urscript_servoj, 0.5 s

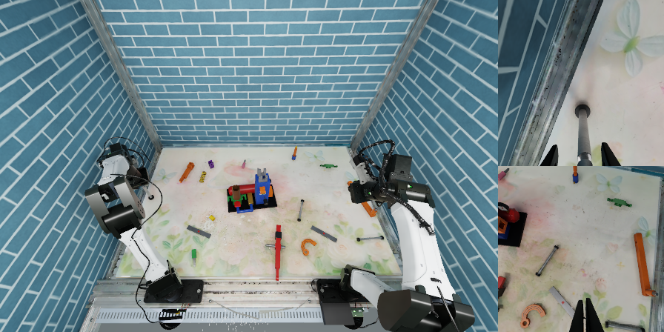R joints -15 62 68 -61 -17 -22, 275 -323 257, 60 14 -79, 23 -97 0, 0. L joints 29 117 98 -55 1 4, 401 521 105, 24 11 -97, 41 -91 0, 36. Camera -123 35 861, 64 0 -77, 0 -100 -1
servoj([-0.2578, 1.0798, 1.1861, -1.0610, -0.3034, -0.3918]) # right
rq_move(255) # right
servoj([0.5085, 2.0458, 1.7072, -0.9652, 0.0229, 0.0762]) # left
rq_move(157) # left

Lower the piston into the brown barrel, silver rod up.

servoj([0.5032, 2.0468, 1.6698, -0.9445, 0.0258, 0.0620]) # left
